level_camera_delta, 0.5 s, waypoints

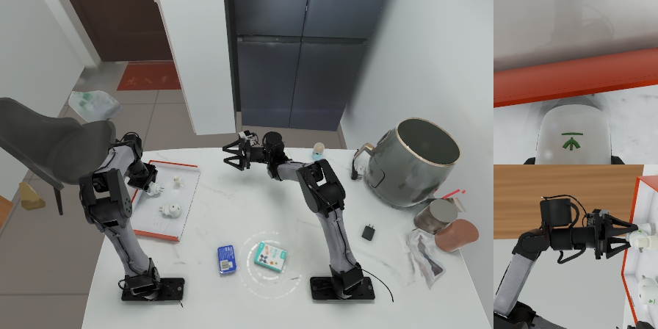R -97 805 601, -100 -2 2, -2 100 -4, 68. L -412 924 541, 1 100 4, 30 -5 95, 44. Camera 980, -2 82 57, 100 3 0

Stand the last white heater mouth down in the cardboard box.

R500500500499501500501 L503519493494500500519
